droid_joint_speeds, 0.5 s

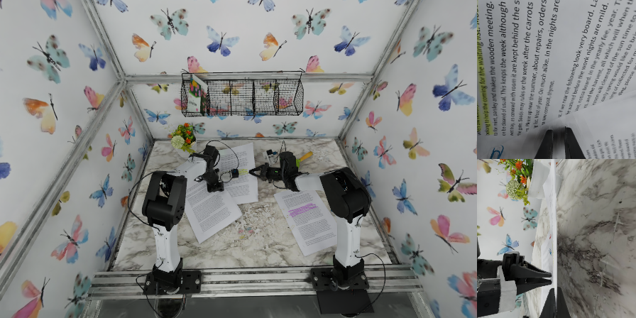R joints 22 120 64 28 -44 52, 428 -6 104, 34 89 -32, 19 -40 -90, 1. L joints -17 114 81 -47 18 62, 372 141 57, 7 -33 -94, -99 -17 -2, 12. Camera -122 73 873, 63 -2 -77, -2 -100 0

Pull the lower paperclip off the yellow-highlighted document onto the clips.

[0.03, -0.06, 0.04, -0.17, 0.09, -0.13, 1.00, 0.00, 0.01, -0.01, 0.02, 0.00, 0.00, 0.87]
